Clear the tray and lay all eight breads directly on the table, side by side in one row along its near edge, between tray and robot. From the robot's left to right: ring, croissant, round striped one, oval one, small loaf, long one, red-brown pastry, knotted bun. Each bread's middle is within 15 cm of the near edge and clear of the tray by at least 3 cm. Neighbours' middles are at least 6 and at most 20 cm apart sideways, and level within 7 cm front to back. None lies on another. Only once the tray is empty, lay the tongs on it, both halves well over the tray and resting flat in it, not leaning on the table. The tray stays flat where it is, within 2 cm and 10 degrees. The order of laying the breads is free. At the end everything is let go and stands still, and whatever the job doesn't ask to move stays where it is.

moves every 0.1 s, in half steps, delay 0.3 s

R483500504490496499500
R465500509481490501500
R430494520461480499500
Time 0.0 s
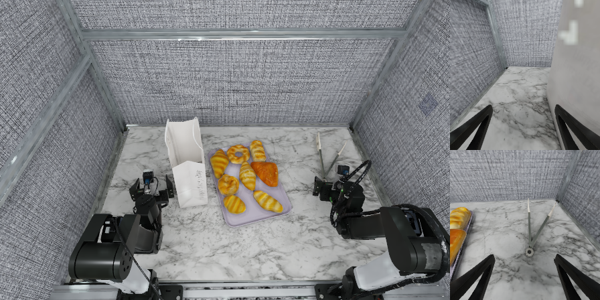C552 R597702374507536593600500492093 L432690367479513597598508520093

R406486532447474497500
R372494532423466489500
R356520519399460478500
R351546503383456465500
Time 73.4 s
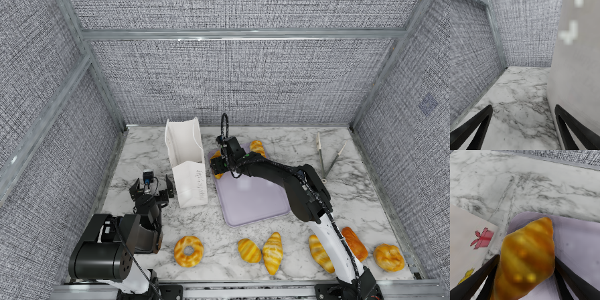C552 R491719405459573554587513548076 L432690367479513597598508520093

R500502500500500500495
R500502500500500500495
R500500500500500500507
hold
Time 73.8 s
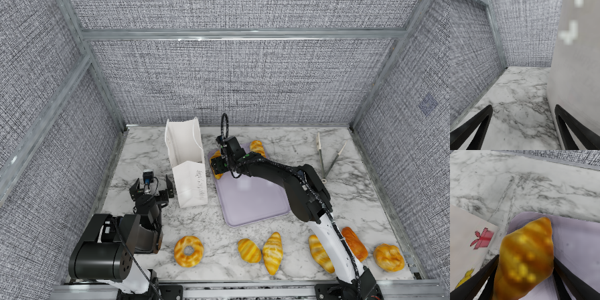C552 R491719405459573554587513548073 L432690367479513597598508520093

hold
hold
R506486498
R512470499
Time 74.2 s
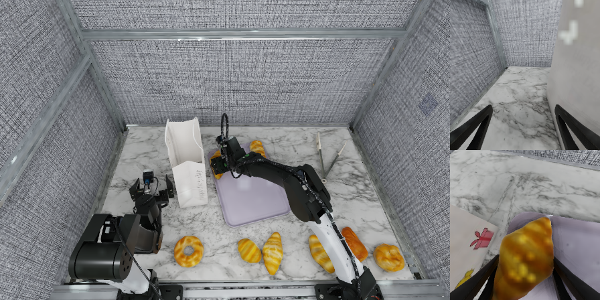C552 R491719405459573554587513548073 L432690367479513597598508520093

R524436496
R536402493
R547384455499506498500
R549370419501510502500
R537390375503516505500
R518418351507522507500
R508456331506526506500
R509480326504528502500
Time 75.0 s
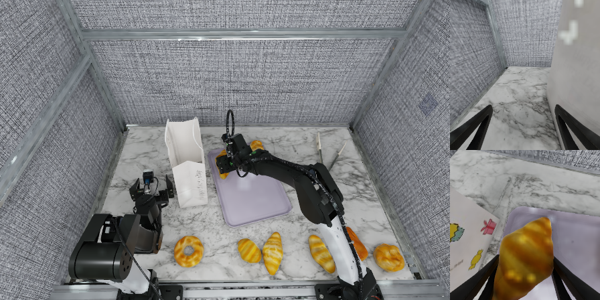C552 R498710398462575554588512545073 L432690367479513597598508520093

R522486334502534499500
R529482341503538498500
R530480346507540496500
R536486341505542489500
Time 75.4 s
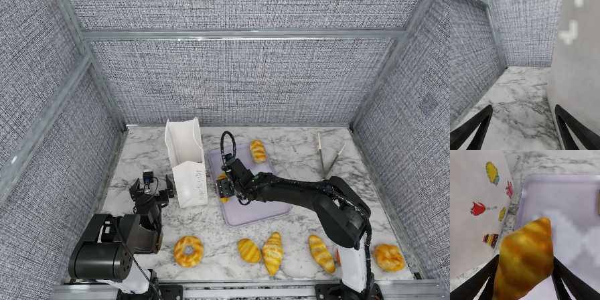C552 R499709368468578554591511539073 L432690367479513597598508520093

R533490344507542488500
R535490350509544489500
R510488359511544505500
R478484370513544520500
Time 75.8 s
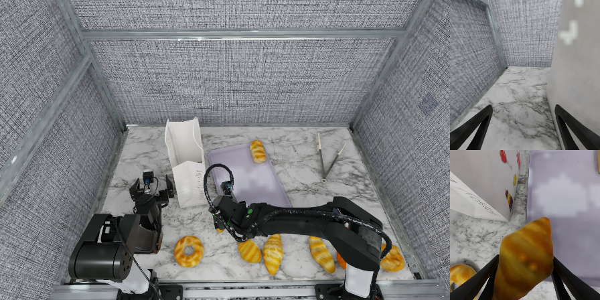C552 R497709340476578558595508529072 L432690367479513597598508520093

R481516410512540518500
R503552440510534508500
R534564480509526496500
R543552503509520492500
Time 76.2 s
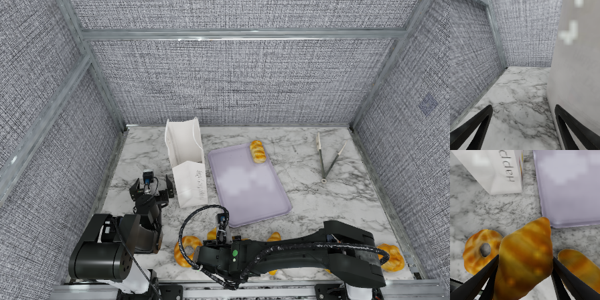C552 R490708314478576561598514517072 L432690367479513597598508520093

R540528509511512491500
R537518512511508491500
R534512511509506489500
R534508508510504486500
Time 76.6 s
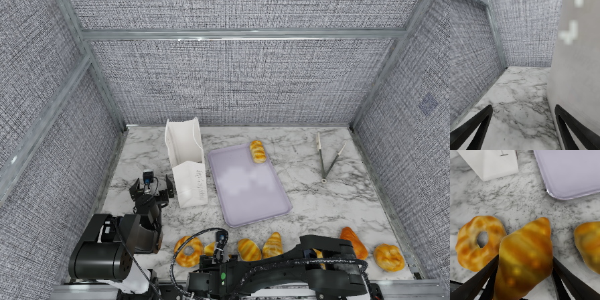C552 R489718307483576563598517506071 L432690367479513597598508520093

R534506508510502486500
R534506508510502486500
R534504508508502487522
R534504508508502487522
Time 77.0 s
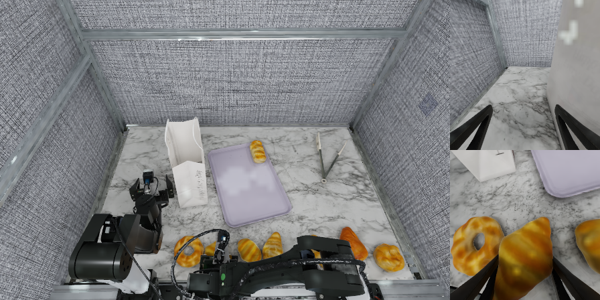C552 R489719307483575564598518505071 L432690367479513597598508520093

R531504506508502487513
R519498504506500491500
R513498501503500493500
R510500501
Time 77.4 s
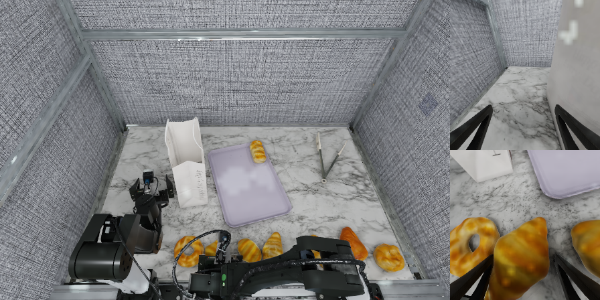C552 R491720308485574566599517504092 L432690367479513597598508520093

R507500500
hold
hold
hold
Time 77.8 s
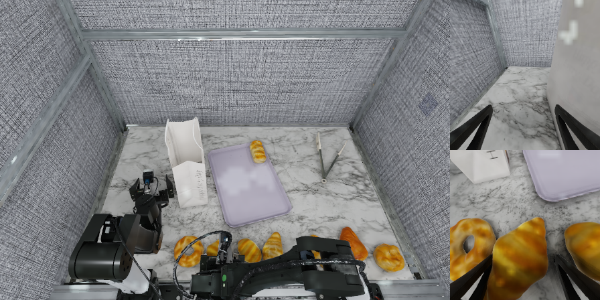C552 R493720309487573567599514504092 L432690367479513597598508520093

R497498499
R497498499
R497498499
R497498499
R497498499
R497498499
R497498499
R497498499
R497498499
R497498499
hold
R497498499
R497498499
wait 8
R499484488
R502470477
R507440452
R511416433
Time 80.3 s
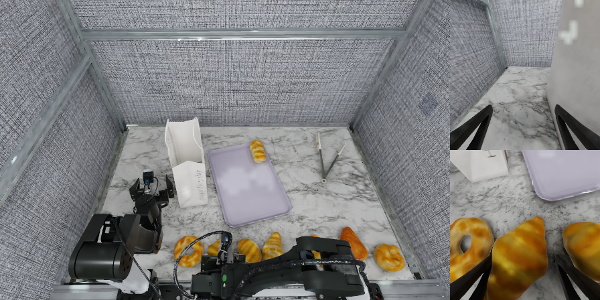C552 R494720308488573567599513504092 L432690367479513597598508520093

R523410463499500498495
R542418506498502494495
R563452583497502488494
R571480635495502482494
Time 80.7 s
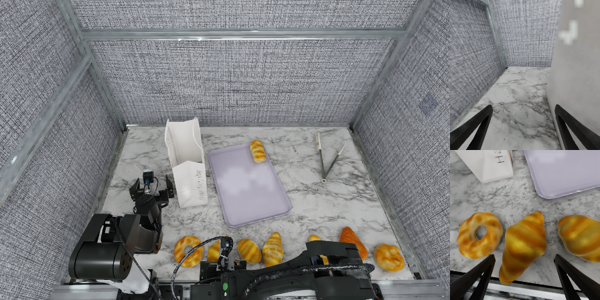C552 R493712301485574566599515506091 L432690367479513597598508520093

R574504665494496477494
R558510663491490479495
R543508654492482484500
R534504653491478487500
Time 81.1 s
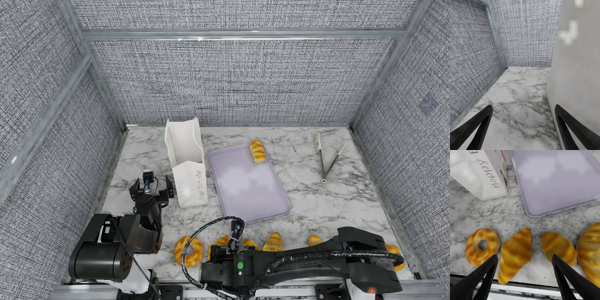C552 R503702314490576565599513501083 L432690367479513597598508520093

R533502654492476488500
R532500656492476488500
R525498661493476490500
R519502665493476490500
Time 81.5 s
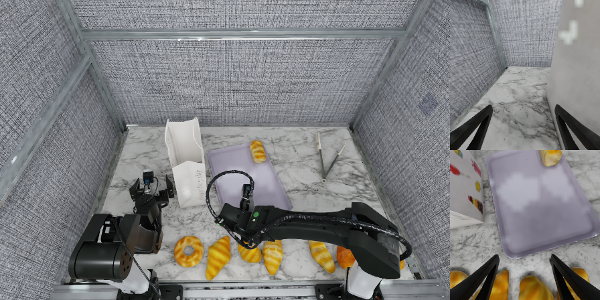C552 R514703341498580560600504498079 L432690367479513597598508520093

R521512666491476487500
R528518664490478485500
R530516660490478485500
R537520653487480484500
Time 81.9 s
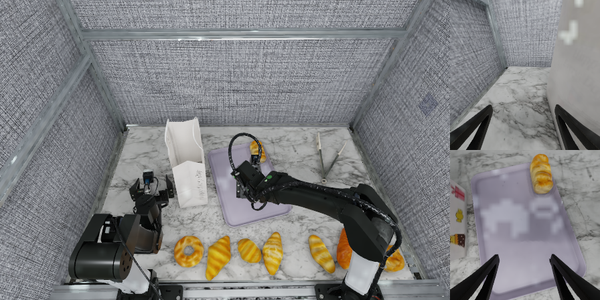C552 R523701368499582558600500501079 L432690367479513597598508520093

R534524631487480484500
R531528612487482484500
R522532572487484487500
R512532547488486489500
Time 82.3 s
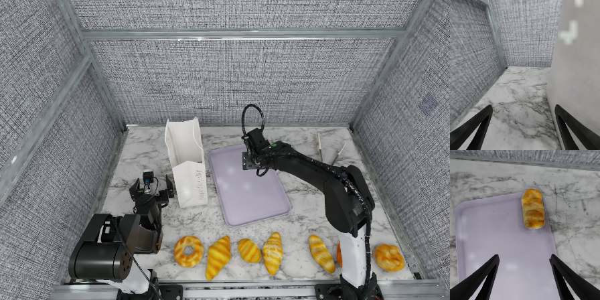C552 R530700396501583556600496505079 L432690367479513597598508520093

R503532519487488492500
R498530508491490494500
R497530502492494496500
R498530504493496497500
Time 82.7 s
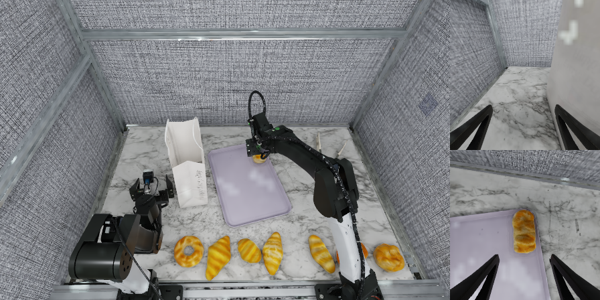C552 R534700409502584554599491510079 L432690367479513597598508520093

R497528507
R496526508
R497524507
R501516504
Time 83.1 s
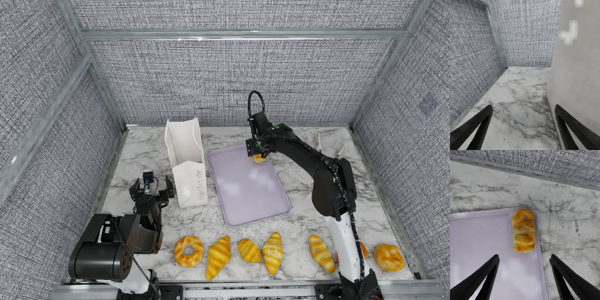C552 R534700409502586552599490512079 L432690367479513597598508520093

R501504504
R501494504
R499492506
R498494504
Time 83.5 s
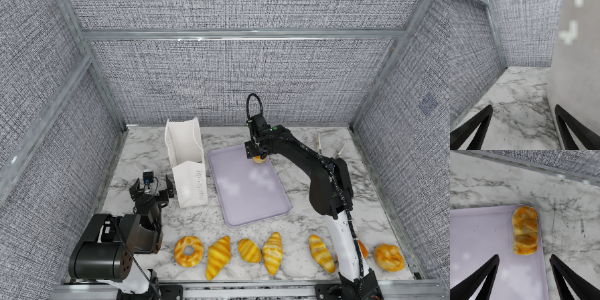C552 R534704409503587550598489514079 L432690367479513597598508520093

R498496501
hold
hold
R499514510503500501500
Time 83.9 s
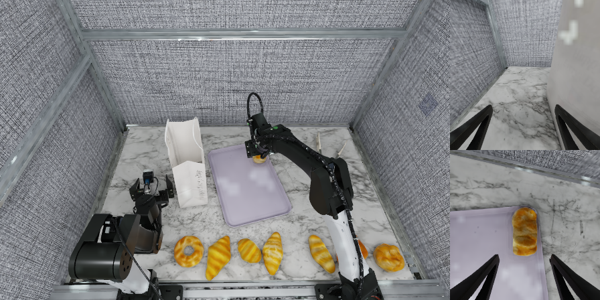C552 R534703410502586550598489514079 L432690367479513597598508520093

R499528520
R502556535
R506584544499502498500
R504580543
R503560537
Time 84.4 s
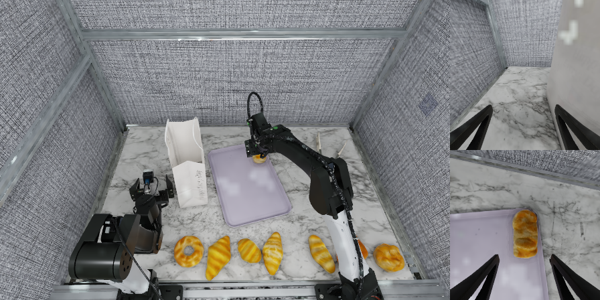C552 R533704412502586551599490514079 L432690367479513597598508520093

R496528527504500502495
R492506524507500503495
R492498520507500503494
R494500513504500502494
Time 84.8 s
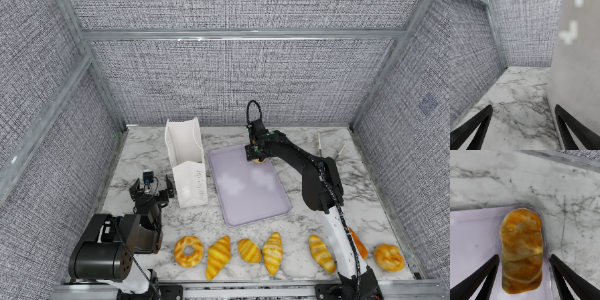C552 R535718416504587548599488513078 L432690367479513597598508520093

R497504507501500502494
R499506506500500500494
R499506506500500500494
R501506504500500500494
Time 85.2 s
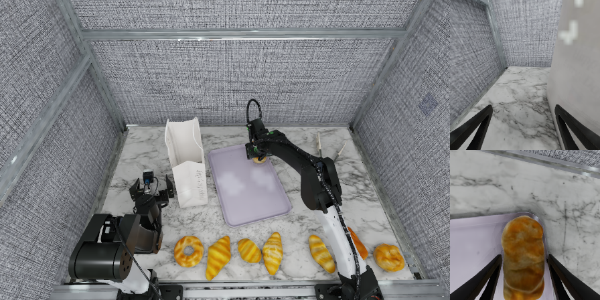C552 R534718418503586551599489512069 L432690367479513597598508520093

R500506500500500500494
R502504499500500500494
R502502499500500500494
R502502499500500500494
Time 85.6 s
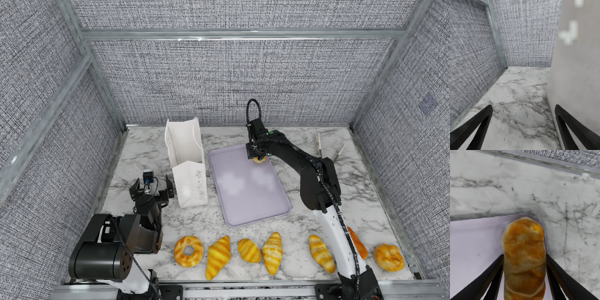C552 R534718419503586551599489512061 L432690367479513597598508520093

R502504499499500498494
R502504499499500498494
R501504497499500498494
R501504497499500498494
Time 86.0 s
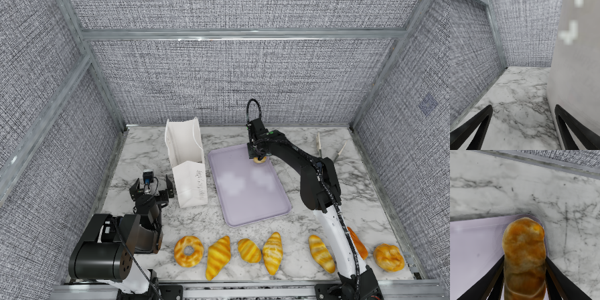C552 R534718419503586551599490512052 L432690367479513597598508520093

R501504497499500498495
R501504497499500498507
R501504497
hold
